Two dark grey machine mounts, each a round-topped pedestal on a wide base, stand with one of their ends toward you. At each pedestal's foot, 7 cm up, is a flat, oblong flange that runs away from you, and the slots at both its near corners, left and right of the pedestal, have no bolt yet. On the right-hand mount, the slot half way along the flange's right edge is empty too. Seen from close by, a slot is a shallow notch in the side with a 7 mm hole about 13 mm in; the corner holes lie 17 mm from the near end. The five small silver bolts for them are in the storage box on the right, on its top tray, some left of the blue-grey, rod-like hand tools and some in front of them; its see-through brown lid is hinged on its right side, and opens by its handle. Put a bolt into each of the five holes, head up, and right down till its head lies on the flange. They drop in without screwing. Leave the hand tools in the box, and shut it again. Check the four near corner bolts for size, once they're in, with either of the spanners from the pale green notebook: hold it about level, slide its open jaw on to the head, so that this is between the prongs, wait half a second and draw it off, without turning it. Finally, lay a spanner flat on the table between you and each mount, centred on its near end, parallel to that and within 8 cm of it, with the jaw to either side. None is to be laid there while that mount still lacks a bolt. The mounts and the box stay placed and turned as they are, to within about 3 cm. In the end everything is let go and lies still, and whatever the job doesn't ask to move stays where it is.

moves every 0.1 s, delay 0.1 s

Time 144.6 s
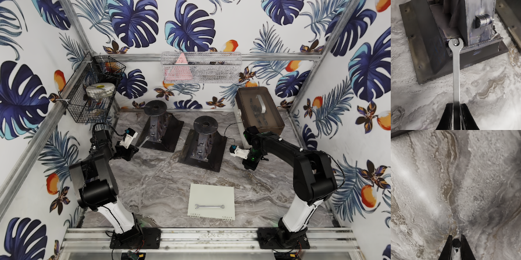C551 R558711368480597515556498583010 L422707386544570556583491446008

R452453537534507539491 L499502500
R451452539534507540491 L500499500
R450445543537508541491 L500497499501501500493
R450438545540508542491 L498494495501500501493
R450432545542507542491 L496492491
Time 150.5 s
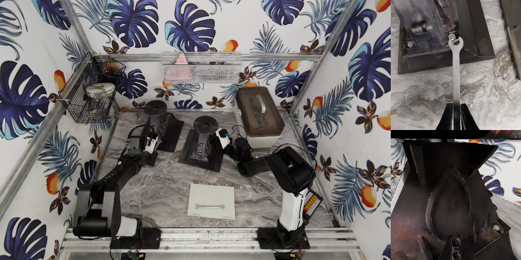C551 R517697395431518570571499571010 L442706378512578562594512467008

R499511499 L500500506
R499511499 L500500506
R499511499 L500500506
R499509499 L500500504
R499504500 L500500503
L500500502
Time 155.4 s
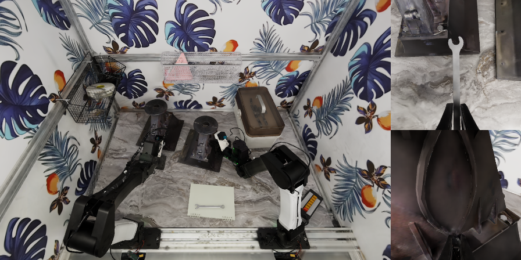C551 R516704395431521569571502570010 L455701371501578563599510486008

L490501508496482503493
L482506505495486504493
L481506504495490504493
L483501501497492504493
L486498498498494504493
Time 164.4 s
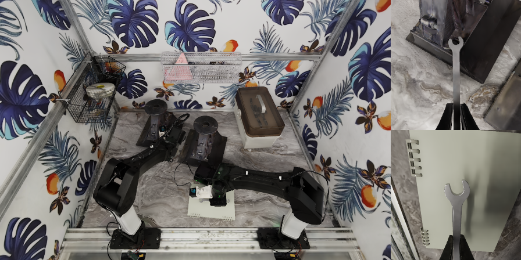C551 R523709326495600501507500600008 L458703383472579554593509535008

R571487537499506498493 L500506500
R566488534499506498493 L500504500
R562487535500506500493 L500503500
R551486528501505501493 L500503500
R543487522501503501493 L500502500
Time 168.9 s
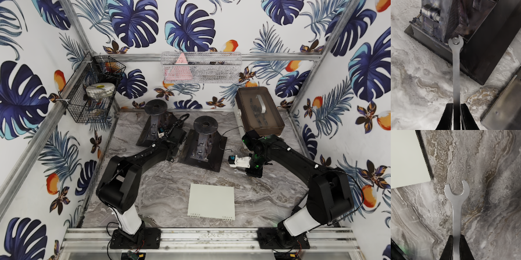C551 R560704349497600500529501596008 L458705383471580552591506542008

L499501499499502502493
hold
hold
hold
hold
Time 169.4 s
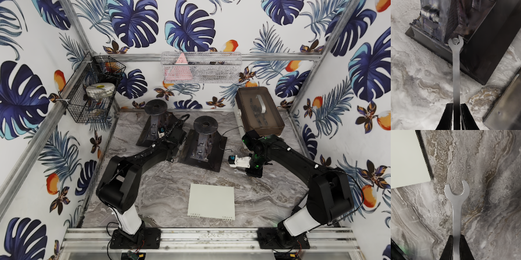C551 R560704349497600500529501596008 L458705383470580552591508540008

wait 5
L501500499
L501500499
L500498499
L499495498501499498493
L505491495
L510488492502501497493
L525486482502511496493
L541484473503522494493
L542484465503534493493
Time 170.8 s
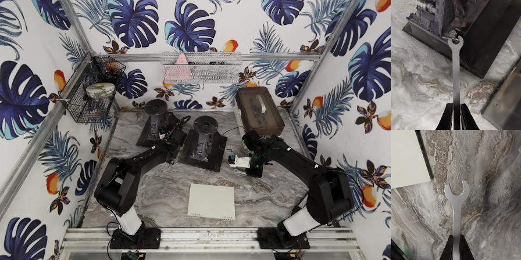C551 R560704349497600500529501596008 L464706374479583552596507528008

L537483464505541491493
L530480468508544489493
L532476472511547487493
L534475477512547486493
L532474479513546486493
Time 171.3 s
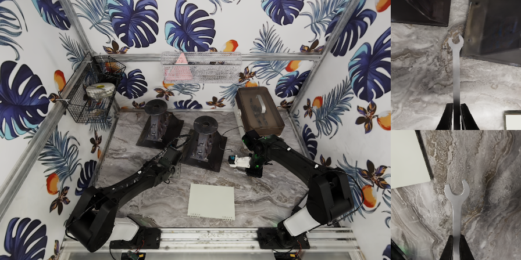C551 R560704349497600500529501596008 L471708355514586549598496480008

L528473488515539487493
L526472494516533488493
L524476510515523490493
L522480522513516492493
L518483528511509494493
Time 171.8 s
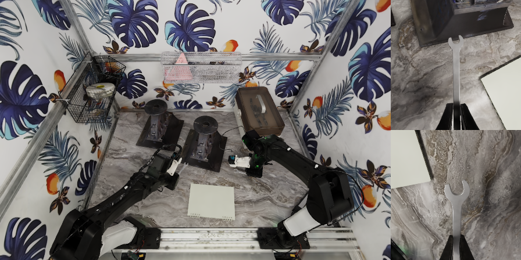C551 R560704349497600500529501596008 L476707347540582542583487446008

L515485529510505495493
L513478528512502495493
L512472528513501494493
L511470527513500494493
L510470526513500495493
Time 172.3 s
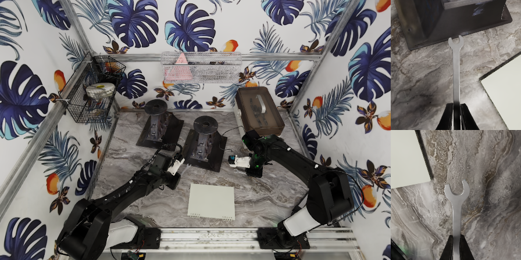C551 R560704349497600500529501596008 L477711348542583538581486443008

L510471525513499495493
L510471525513499495493
L508475522511499495493
L505482516508499497493
L502490509505499498493
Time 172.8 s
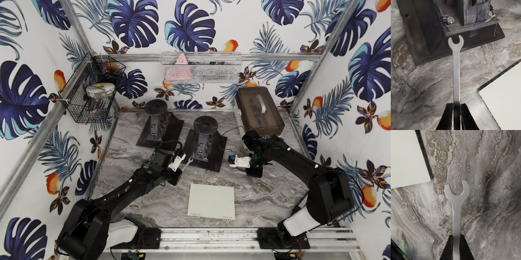C551 R560704349497600500529501596008 L480705354545577545580487441008

L500496504
hold
hold
L498501499
hold
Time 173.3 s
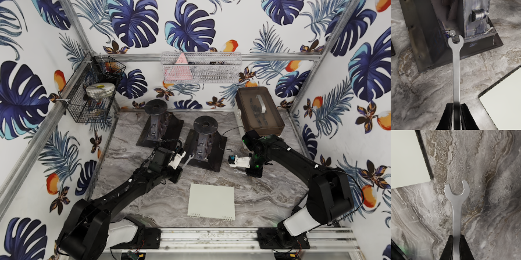C551 R560704349497600500529501596008 L480703355546576547580488442008

L499501498
hold
L499501498
L499502498
L499503498
L499503498
L501502502
L503501506501500500493
L504500509
L505500511502500499493
L506500513
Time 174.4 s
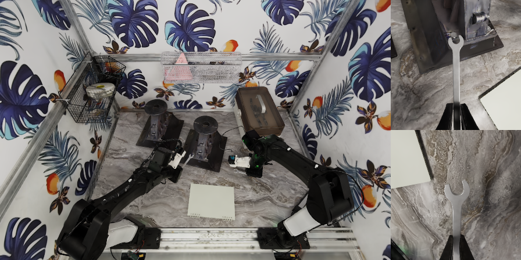C551 R560704349497600500529501596008 L480704356546575547580488442008

L507497515503500499493
L507497515
L507496515503500499493
L506495512
L504495510
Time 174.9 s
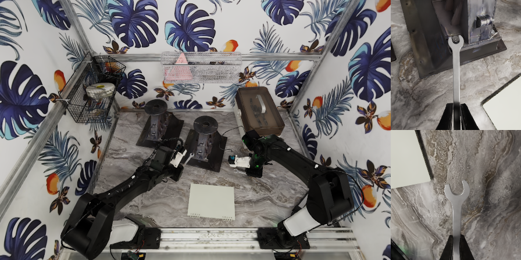C551 R560704349497600500529501596008 L481705359546575548580489442008

L503495508
L503496508
L504496507
L504496507
L503496506
L502498503
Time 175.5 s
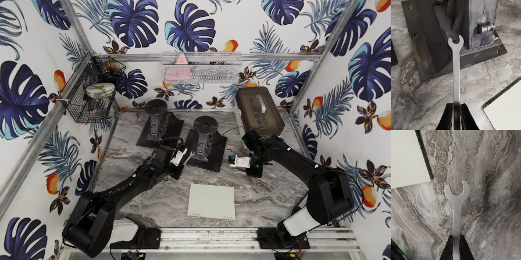C551 R560704349497600500529501596008 L482703360546574550580489442008

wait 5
L500501499
L499502497498501500493
L499503497
L499503496
L499504496497501501493
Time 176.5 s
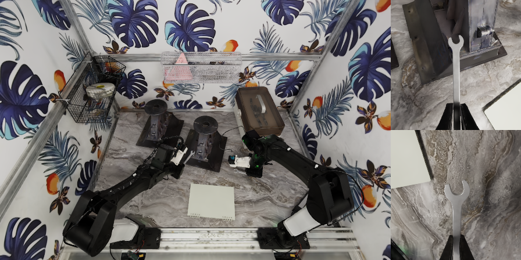C551 R560704349497600500529501596008 L482703361546574550580489441008

L499505495497501501493
L499507495496501501493
L499507495496501501493
L499508495496501501493
L499508495496500501493
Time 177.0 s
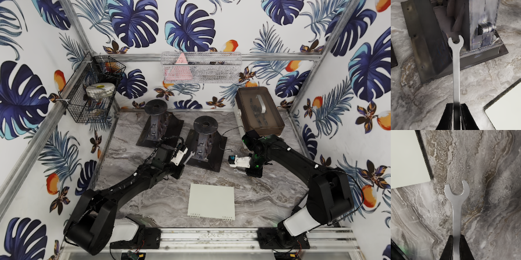C551 R560704349497600500529501596008 L482705360545575548580489441008

L499507495496500501493
L499508495496500501493
L499506496496500501493
L499505496497500500493
L499504496
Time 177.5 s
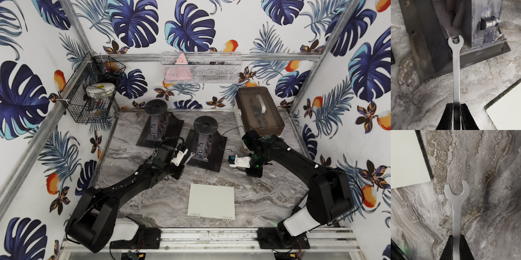C551 R560704349497600500529501596008 L482706360545576547580489441008

L499503496
L499503496
L499503496
L499503496
L499503496
L499503496
L499502497
L499502497
L499502497
L499502497
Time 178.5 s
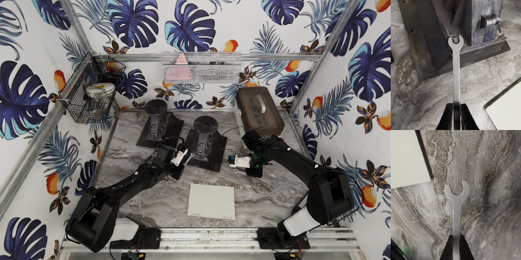C551 R560704349497600500529501596008 L482706360545576546580488441008

L499502497
L499502497
L499502497
L499502497
L499502498
L499502498
L500502499
L500502499
L500502499
L500502499
L499502499
L499502499
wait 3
L500501499500501501493
L500501499500502502493
L500501499501503503493
L500501500502504503493
L500502500502505504493
L500501500502505504493
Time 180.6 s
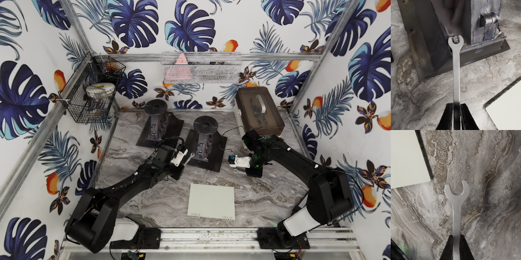C551 R560704349497600500529501596008 L482706360545576546579489440008

L500502500502505504493
L500502500502505504493
L500502500502504503493
L500502500501504503493
L501500501502503502493
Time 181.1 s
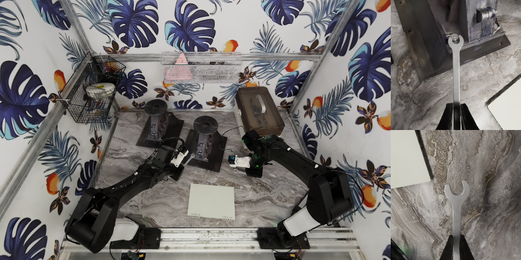C551 R560704349497600500529501596008 L481707359545577546577492437008

L501500501502503502493
L502500501501503501493
hold
L502500501500501500493
L502501500499500499493
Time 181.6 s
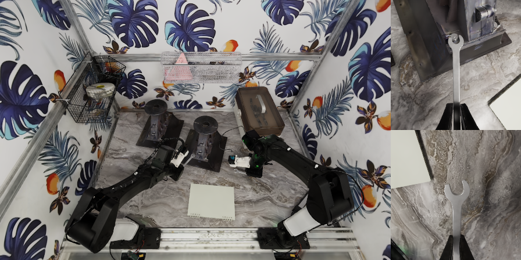C551 R560704349497600500529501596008 L481707359544577546576495436008

L502501501
L501501501498498498493
L502501501498498498493
L501501500498498498493
L501501500498498499493
L501501500498498499493
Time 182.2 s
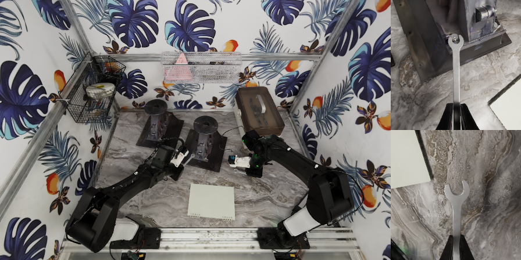C551 R560704349497600500529501596008 L481707360545577546576494436008

hold
hold
hold
hold
L500501501
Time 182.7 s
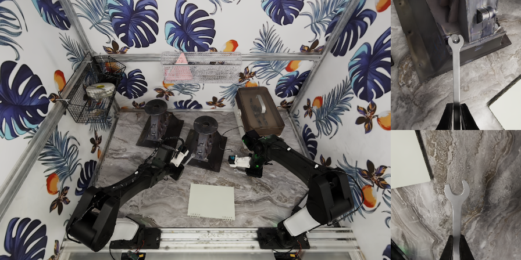C551 R560704349497600500529501596008 L481707360545577546577493436008

L501501502501499500493
L501501502
L500501503
L501501503
L501502503
L501502503
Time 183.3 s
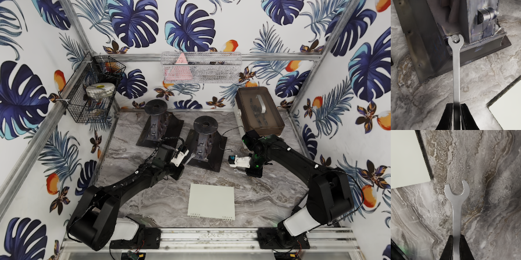C551 R560704349497600500529501596008 L482707360545577545577492437008

L500501502
L500501502
L500501502
L500501502
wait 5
L499499500
L499497500501499500493
L493497495500497501493
L488497490499494502493
L480496478498487505493
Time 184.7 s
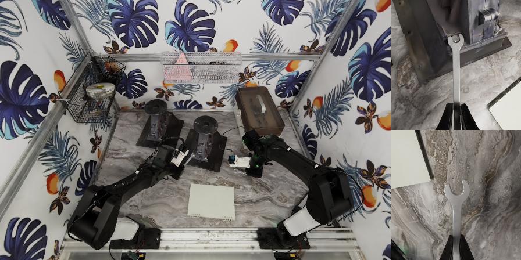C551 R560704349497600500529501596008 L482707360545577545578491438008

L474495466498481507493
L499488461501483513493
L525482464504485517493
L548476477507491515493
L552469493510492510493
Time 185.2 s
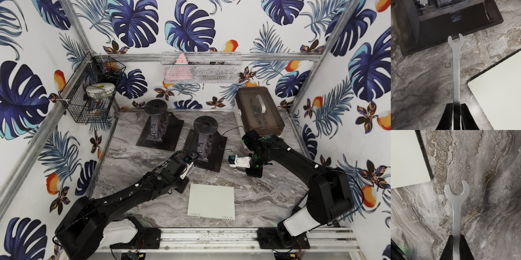C551 R560704349497600500529501596008 L491707341529586543580503440008

L531475515510489505493
L513483526509489502493
L499488528508490500493
L496489526507492499493
L499484522507494497493
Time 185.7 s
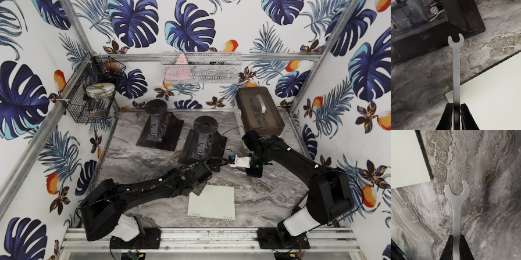C551 R560704349497600500529501596008 L498706343519587546582512445008

L502481519508495496493
L503480516508496496493
L503480515508496496493
L504481515508497496493
L503481514508497496493
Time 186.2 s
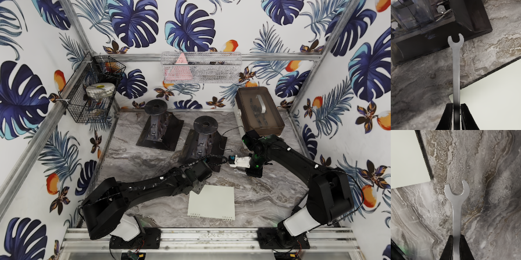C551 R560704349497600500529501596008 L498706345518586548583513446008

L503483512507497496493
L502486509505498496493
L502489506504498497493
L501492503502499497493
L501495501
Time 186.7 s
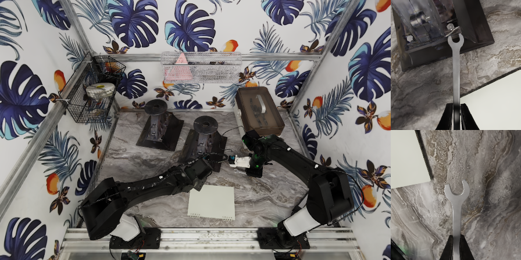C551 R560704349497600500529501596008 L499703348518583553585514449008

L501498500
hold
hold
hold
hold
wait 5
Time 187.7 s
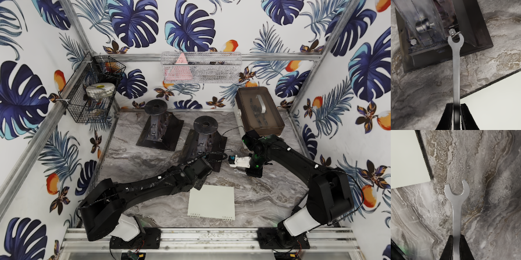C551 R560704349497600500529501596008 L499702348519582553585513449008

L502500502500500499493
L504500505
L505500508501499498493
L506500509
L505504509501499499493
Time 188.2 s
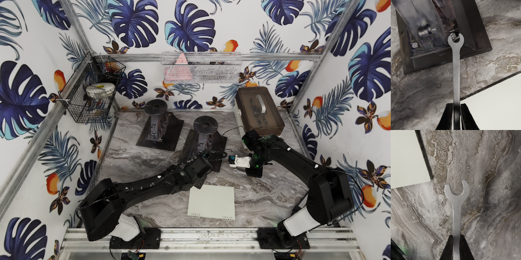C551 R560704349497600500529501596008 L500700350521581554586511450008

L505505509501499500493
L505506508
L504505508500499500493
L503504506
L502504504
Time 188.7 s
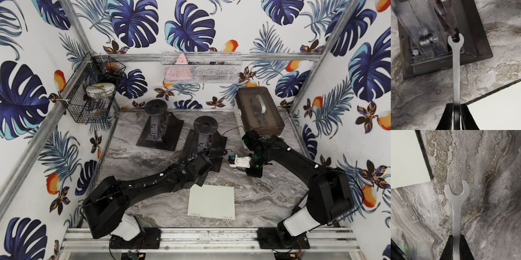C551 R560704349497600500529501596008 L501701353521581555587510452008

L502505502
L502505501
L501506501
L501505500
L501502500
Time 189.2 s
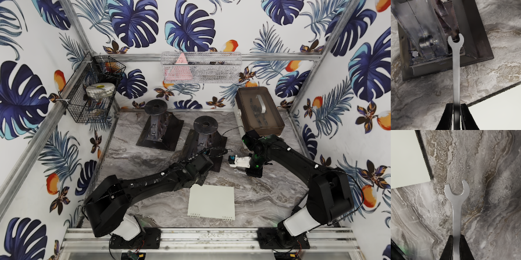C551 R560704349497600500529501596008 L501702353521581555587510452008

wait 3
L500501499
L499503498499499500493
L499503497
L498504497498499500493
L498505497
L498507497498499501493
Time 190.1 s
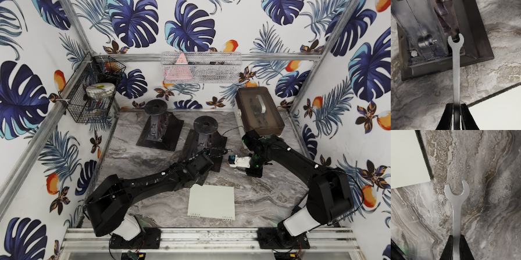C551 R560704349497600500529501596008 L501702353521581555587510453008

L498508497497499502493
L498509497497499503493
L498508497498500502493
L498507497498500502493
L497505497
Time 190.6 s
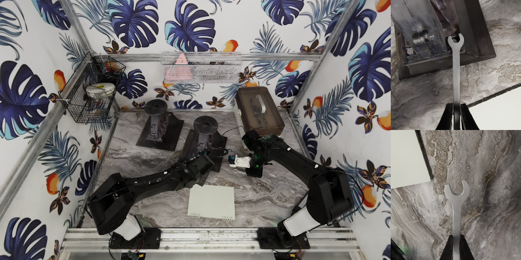C551 R560704349497600500529501596008 L501704353519582554588510453008

L497505497
L497504497
L497504497
L497504497
L497504497
L497504497
L497504497
L497503497
L498503497
L498503498
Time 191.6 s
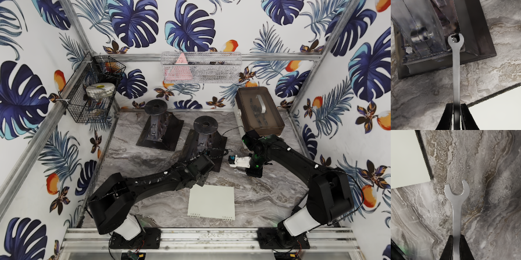C551 R560704349497600500529501596008 L501705353519583553588510453008

L499502498
L499502499
L499502499
L499501499
hold
hold
L498501500
L498501500
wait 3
L499501499499499500493
hold
L499501499499497499493
L499501499499496498493
L499502499498495498493
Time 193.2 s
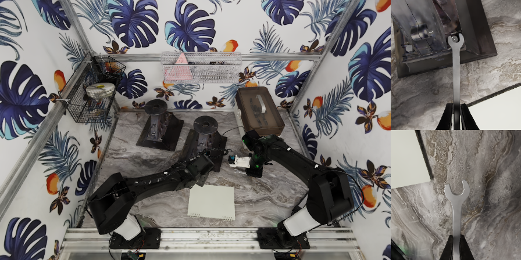C551 R560704349497600500529501596008 L501705352519583553589509455008

L499502499498495498493
L498502499499496499493
L500500501500497498493
L499500502500497499493
L499500502500497499493
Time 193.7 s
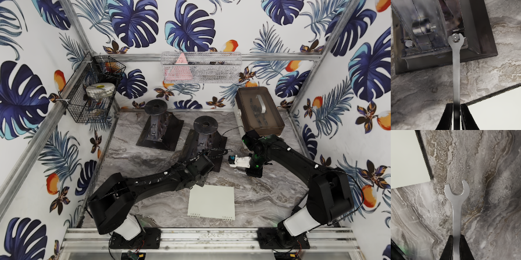C551 R560704349497600500529501596008 L501706352519583552590507457008

hold
hold
L499500501501500501493
hold
L499500501501501502493
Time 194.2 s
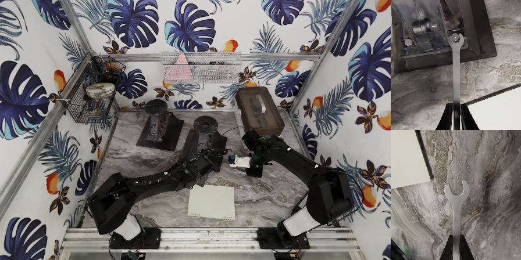C551 R560704349497600500529501596008 L501706352519583552591506458008

L499500501501502502493
L499501501501502503493
L499501501501502503493
L499501501501502502493
hold
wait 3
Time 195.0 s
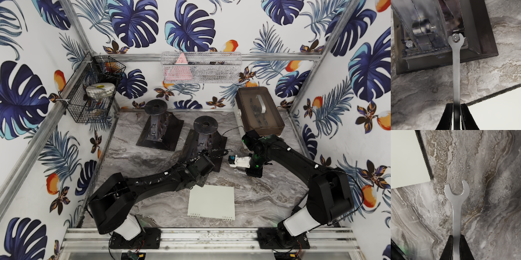C551 R560704349497600500529501596008 L501706352518583553590508457008

hold
L501501501
L501501502500499500493
L501502502
L501502502
L501502501
hold
